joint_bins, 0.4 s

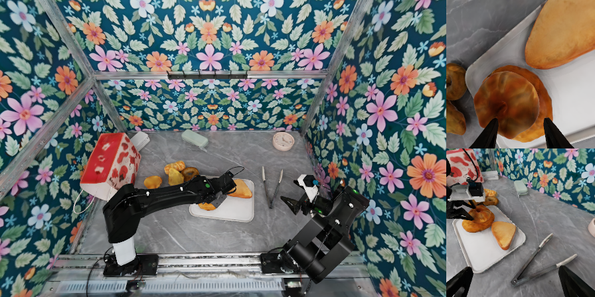R joints -52 72 50 -85 -70 -108, 216 -320 214, 66 67 -35, 71 -71 -1, 92. L joints -59 107 79 -43 -22 -13, 266 -21 95, 47 -5 -88, -62 -73 -29, 50. Camera -115 -55 884, 63 -1 -77, -1 -100 0

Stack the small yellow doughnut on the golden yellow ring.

128 128 128 128 128 128 255 124 119 147 97 127 124 164
